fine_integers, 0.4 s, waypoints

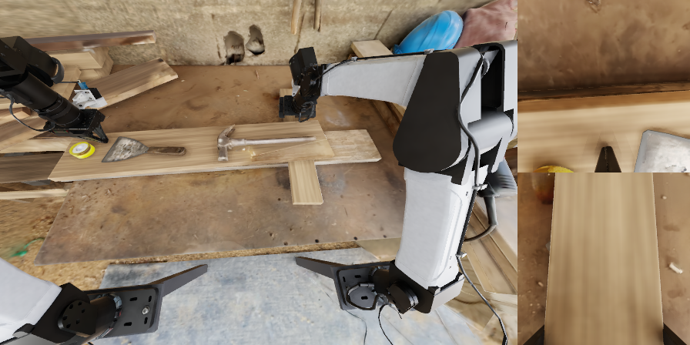R 556 -192 30, 50 -5 -86, -7 -100 2, 80. L 428 424 69, 6 1 -100, -3 -100 -1, 0. Camera 103 -7 451, 44 -7 -90, -8 -100 4
55649,-19151,2961,29978,-982,8118,8018,42780,42428,6891,-31296,512,-961,0

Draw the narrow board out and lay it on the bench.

55596,-25510,4324,29478,821,8205,3837,41844,42530,4036,-31352,472,-42,0
